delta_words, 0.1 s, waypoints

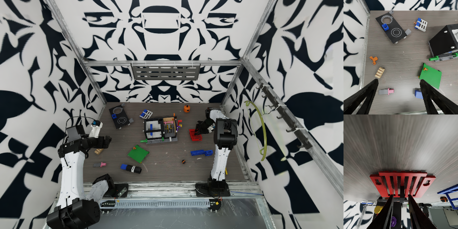R 208 853 516, -44 90 -7, 18 2 -98, 30. L -402 681 365, 5 78 62, 100 1 -9, 89. Camera 891, 1 77 63, 100 -1 0

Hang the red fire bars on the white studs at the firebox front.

R left 4 down 8 near 2 tipnear 1 cw 1 tipleft 1 open 1 L right 0 tipaway 0 open 1
